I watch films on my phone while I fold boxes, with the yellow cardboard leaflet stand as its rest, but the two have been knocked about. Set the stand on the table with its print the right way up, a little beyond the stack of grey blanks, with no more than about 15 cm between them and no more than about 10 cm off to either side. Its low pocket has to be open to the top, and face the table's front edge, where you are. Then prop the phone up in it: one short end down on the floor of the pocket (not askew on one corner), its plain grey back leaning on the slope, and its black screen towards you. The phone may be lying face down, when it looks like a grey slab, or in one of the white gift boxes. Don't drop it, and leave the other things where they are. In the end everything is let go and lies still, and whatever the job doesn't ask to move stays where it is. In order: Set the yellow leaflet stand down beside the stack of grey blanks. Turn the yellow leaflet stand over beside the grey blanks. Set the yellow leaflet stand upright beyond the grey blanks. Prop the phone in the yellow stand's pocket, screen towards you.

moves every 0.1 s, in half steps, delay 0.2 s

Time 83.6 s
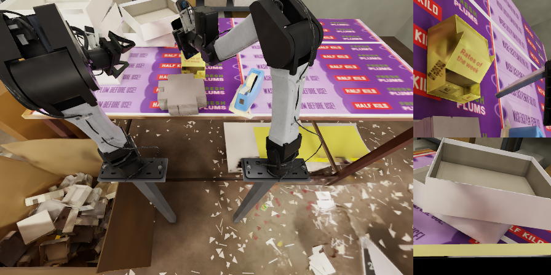C556 R474583431450513586583477551073 L430589396559529575553416492091

R526522561475548517490 L503492494511502507500
R526524561475548517490 L506502490505500504500
R527524558478548518490 L506504490
R522512541486536515490 L506504490
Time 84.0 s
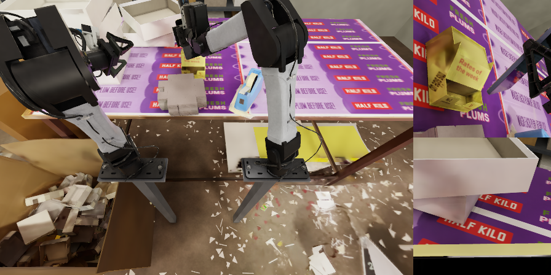C556 R476588440471526592593486533073 L429588396558526577556419485091

R519514533490532515490 L504504491
R519516528491528512490 L503504494
R516520528493526511490 L501504497
R514524520493520509490
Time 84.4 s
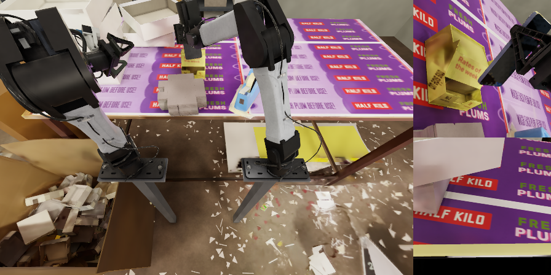C556 R479592447486534593598493517073 L430588395558525577557419484091

R513524514495516507490
R511520510497514506490
R510516508496512505490
R507516505498508504490
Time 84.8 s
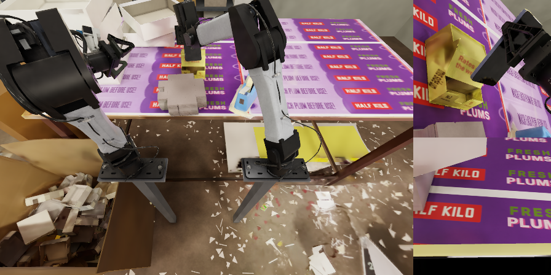C556 R480597450494537593600496508073 L430588395558525577557420484091

R505516504499506503490
R503518501
R504518500
R503518498
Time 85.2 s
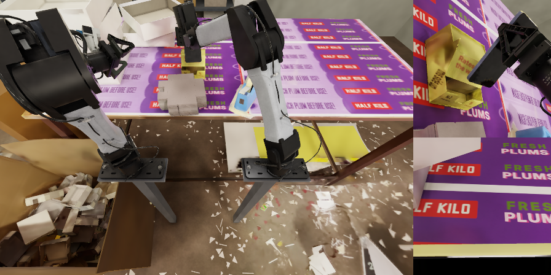C556 R481598450495538592600497506073 L430588395558525577557420483091

R503520498
R503520498
R503520498
R503518498
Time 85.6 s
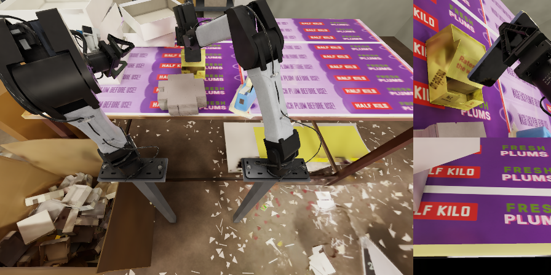C556 R481598450496537593600498506073 L430588395558526577557420484091

R502514496
R502510496
R501506497
hold
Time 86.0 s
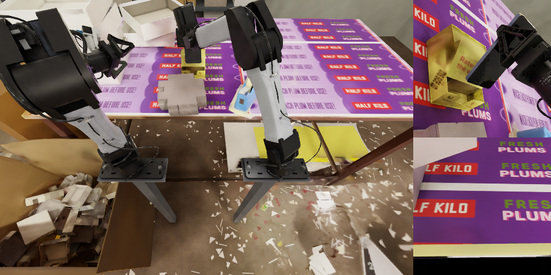C556 R481600450497538592600498505073 L430588395558526578557420484091

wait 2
R499514498497500499490
R499524498
R498538497494500501490
R500548496493500500490
R498538501492500502490
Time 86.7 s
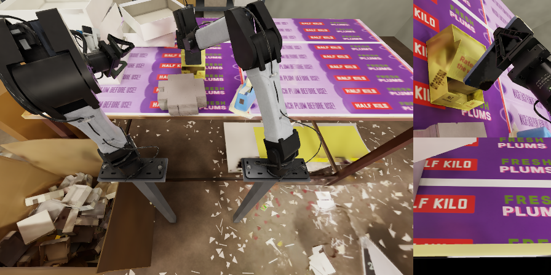C556 R481602450497539592600498504073 L430588395558526578557420484091

R495526507494500506490
R496522509493498504490
R496520509491498505490
R496516509491498505490
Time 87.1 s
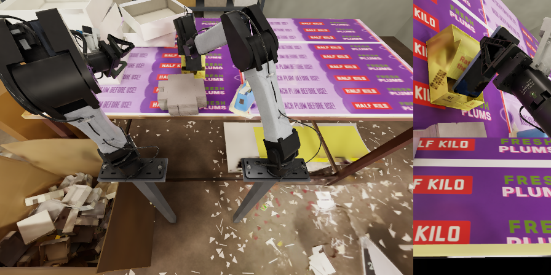C556 R481611449498543590600498503073 L430588395558526578557420484091

R495502512494498506490
R495492515497498506490
R495496512498498504490
R496502509496496505490
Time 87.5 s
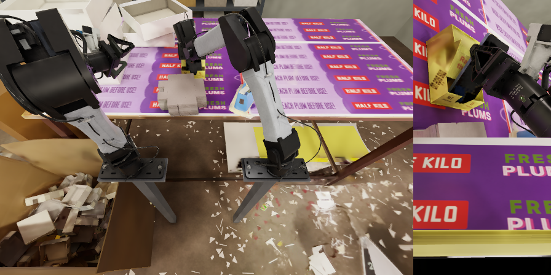C556 R481615449499548588600497503073 L430588395558526578557420484091

R498508508495496503490
R498512508493496504490
R497512506493496504490
R497512506495496503490
R497512506495496503490
R497512506495496503490
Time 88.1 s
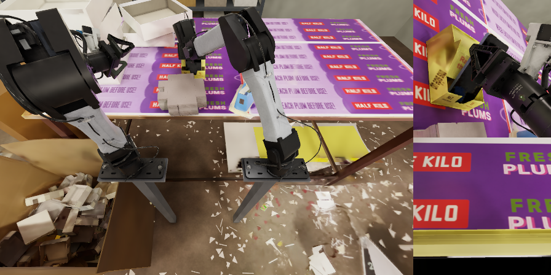C556 R481615449499548588600498503073 L430588395558526578557420484091

R497512506495496503490
R497512506495496503490
R496512505495496503490
R496510505
R497510502
R498508501
